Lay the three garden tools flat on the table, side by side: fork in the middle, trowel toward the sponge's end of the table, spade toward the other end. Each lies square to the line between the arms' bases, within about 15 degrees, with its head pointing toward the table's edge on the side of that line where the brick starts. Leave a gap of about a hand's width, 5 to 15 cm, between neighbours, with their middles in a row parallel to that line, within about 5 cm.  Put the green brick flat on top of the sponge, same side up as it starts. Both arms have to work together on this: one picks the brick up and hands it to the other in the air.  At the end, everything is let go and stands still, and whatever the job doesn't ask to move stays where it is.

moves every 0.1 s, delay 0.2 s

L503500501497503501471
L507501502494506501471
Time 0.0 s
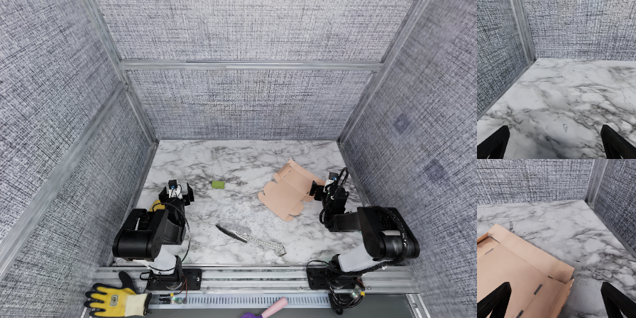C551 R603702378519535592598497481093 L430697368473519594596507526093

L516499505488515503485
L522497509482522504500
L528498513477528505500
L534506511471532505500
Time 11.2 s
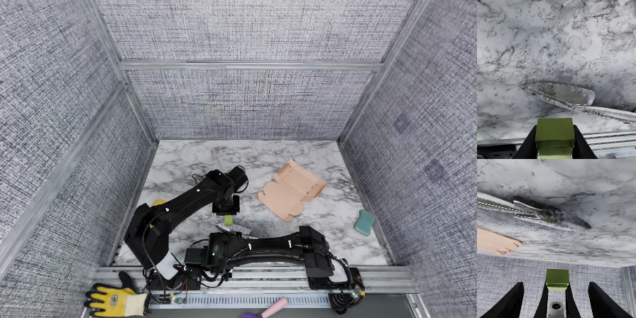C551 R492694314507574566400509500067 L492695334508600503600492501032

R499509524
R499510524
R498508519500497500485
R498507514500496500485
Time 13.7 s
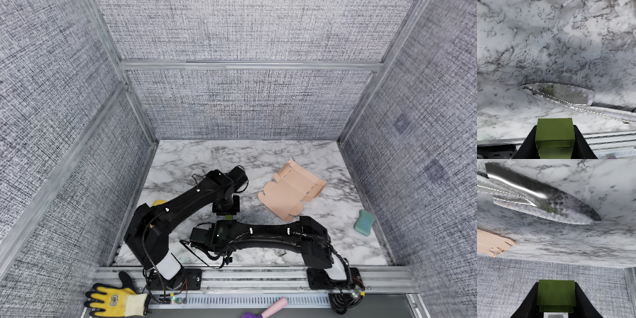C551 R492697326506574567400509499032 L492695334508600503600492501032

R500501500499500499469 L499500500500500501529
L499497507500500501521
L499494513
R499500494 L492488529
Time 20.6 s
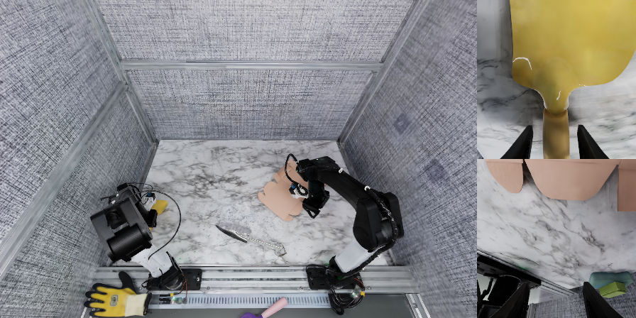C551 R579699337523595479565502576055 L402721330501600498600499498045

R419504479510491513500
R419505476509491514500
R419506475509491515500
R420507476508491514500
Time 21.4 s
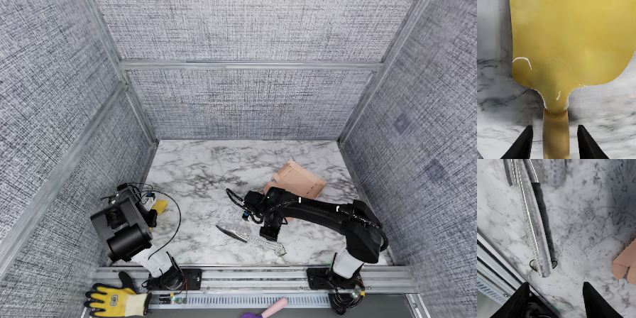C551 R532705317511599496536500593055 L402721330501600498600499498045

R474516504503501509500
R483510505502501507500
R487505503502500506500
R488501503501500505500
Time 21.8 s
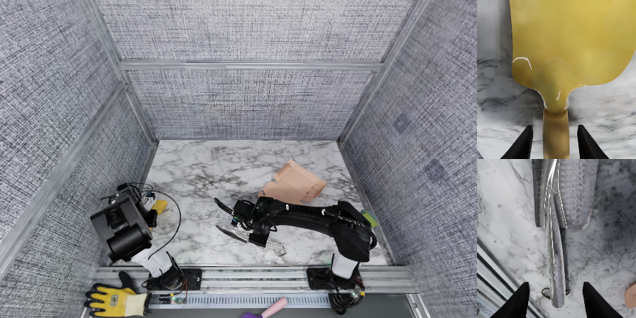C551 R523711315505600499534499594055 L402721330501600498600499498045

R490499502501500505500
R491498501501500504500
R491498501501500504500
R493498501501500504500
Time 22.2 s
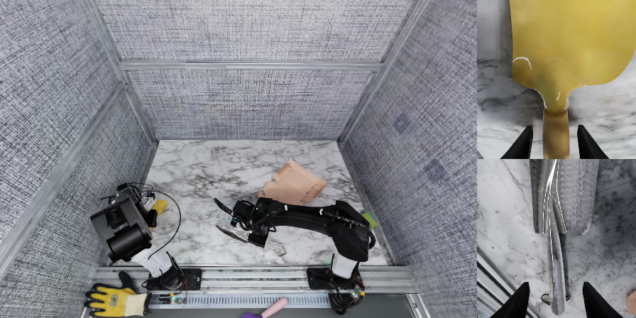C551 R522712316504600499534499594055 L402721330501600498600499498045

R494498500
R496498500
R499498500
hold
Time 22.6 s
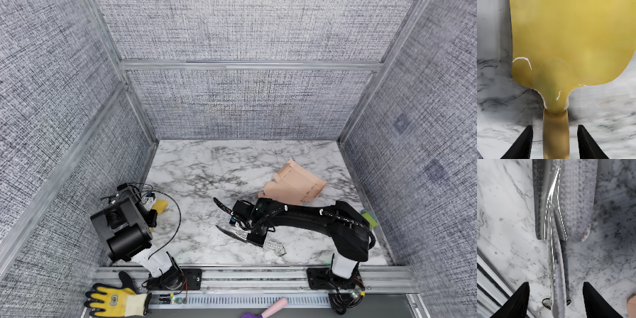C551 R520712316501600500534499594055 L402721330501600498600499498045

hold
hold
R500498500
R500498500
R500498500
R500498500
R500498501
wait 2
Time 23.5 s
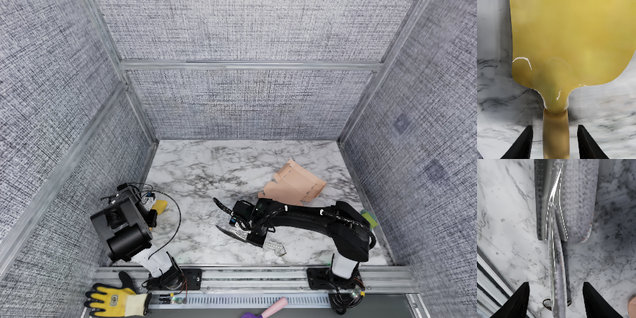C551 R520712316501600500534500594055 L402721330501600498600499498045

hold
hold
R500505501 L500500500500500500460
R499511501 L500501500500500500460
R498520502 L500500500500500500476
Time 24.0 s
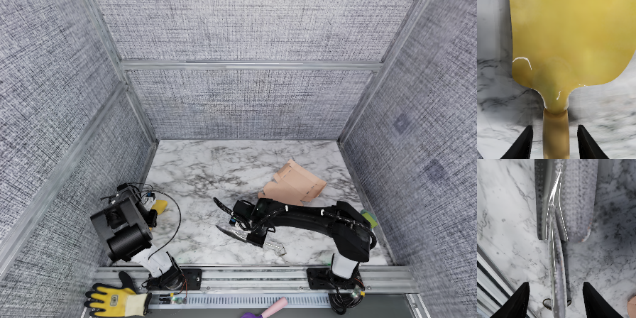C551 R520712316500600500534500594055 L403721330501600498600499498035

R497527503 L500500500500500500476
R497529503499500499489 L500493500500500500476
R497529503499500498489 L500487500
R497522503499500498494 L500466501
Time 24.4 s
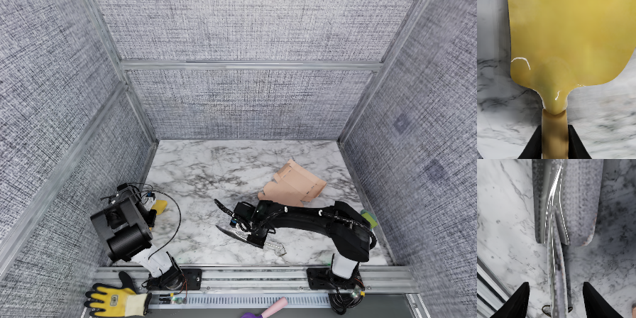C551 R520716316500600501534500594053 L403721330501600498600499498024

R498515502 L501446502
R499510502 L521439509502498502490
R501510501 L544443511502496502490
R502510501 L572468503499494499490
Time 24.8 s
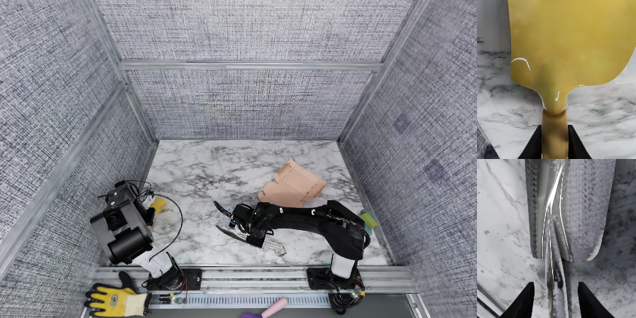C551 R519720316500600501534499594045 L403713331501600498600499498024

R502510500 L581486497498490498490
R502508500 L576503488498487498490
R501505500 L570513482498485498490
L550519485499485499490
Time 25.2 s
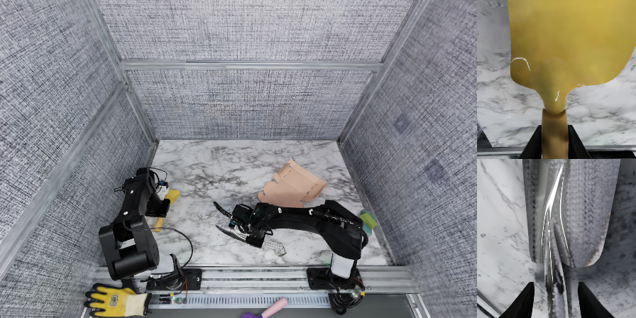C551 R519721316501600500534500594045 L424704334499600500600501496024

L535521493502486500490
L518526502503489500490
L509529506504491500490
L504526509505494499490
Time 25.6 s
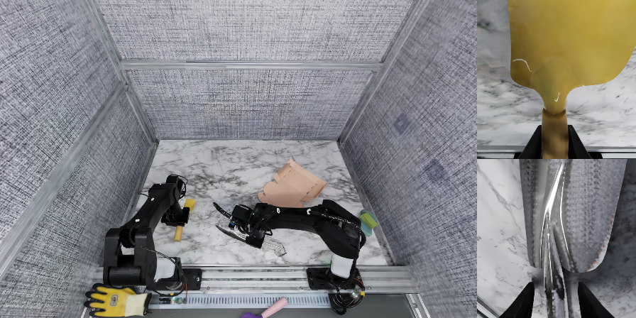C551 R519722316501600500534500594045 L440711327500600494600501503024

L503524510504497499490
L503514510504498499490
L503507510504499499490
L503502508503499499490
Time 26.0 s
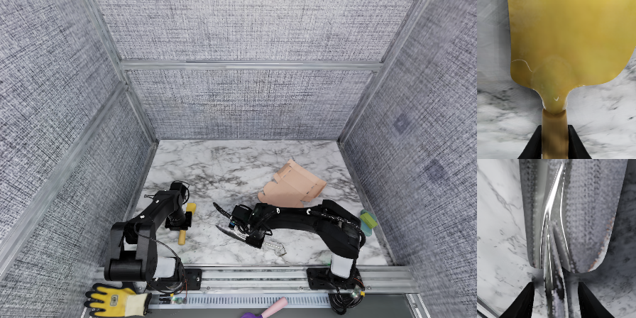C551 R519722316501600500534500594045 L441719326500600495600501508024

L503501505
L503500503
L503500502
L502500501
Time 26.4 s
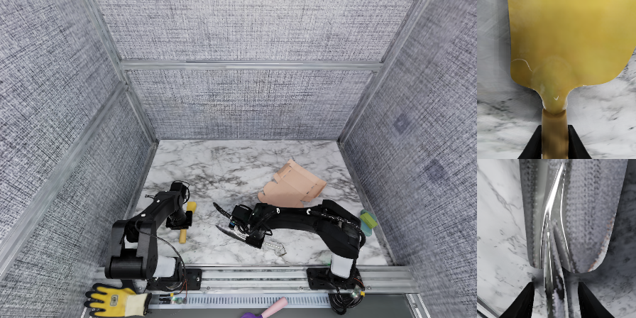C551 R519722316501600500534500594045 L441720328500600498600501509024

L502500501
hold
hold
hold
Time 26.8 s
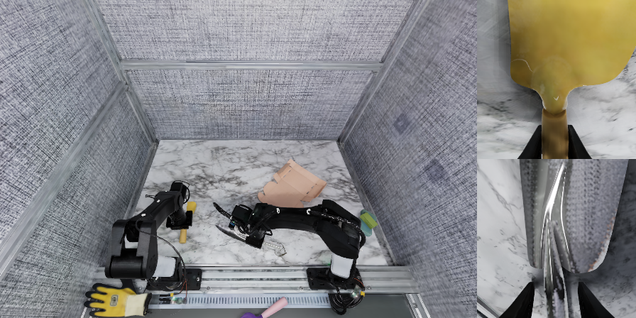C551 R519722316501600500534500594045 L441721328500600498600501510024

hold
hold
R500499500500500501460 L500499501500500500532
R500499500500500501460 L500499501500500500532
R500499500500500501476 L500493501500500500526
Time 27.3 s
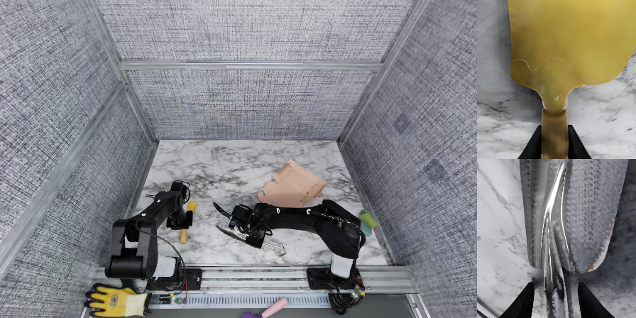C551 R519722316501600500534500594035 L442721328500600498600500510027

R500499500500500500480 L500486501
R500493500500500500480 L499466502
R500487500500500500480 L497449502
R500468500 L479437501505500501500
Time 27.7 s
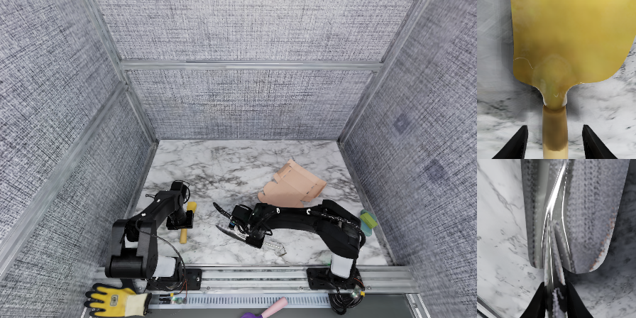C551 R519722316501600500534500594021 L442719329500600497600500510055

R499450501 L461436495507501501500
R497441506501514502490 L448448489506501502500
R498440510501528502490 L448458488506504502500
R500458513501542500490 L463472491504507501500
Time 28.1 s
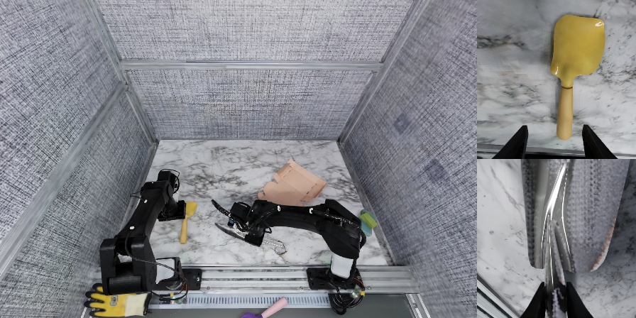C551 R518716317502600499535500594021 L434701332500600506599499514055

R502476513499551498490 L475479495504509501500
R502492513499555498490 L490486498503509500500
R500503515498558497490 L497490500503507500500
R497511516499557498490 L499492500503505501500
